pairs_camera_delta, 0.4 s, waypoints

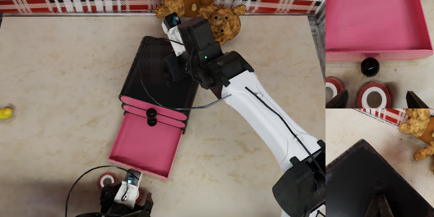R 32 -136 796, -35 -27 90, 86 -47 20, 0. L -79 226 821, 23 -31 92, 94 33 -12, 80. Camera 885, 1 -37 -93

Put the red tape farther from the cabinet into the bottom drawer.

R: position x=+2 y=+8 z=+13 rotation rx=-2.4 ry=+1.0 rz=-0.4 | L: position x=-1 y=+10 z=+19 rotation rx=-12.7 ry=-5.9 rz=-0.7 grip=+1
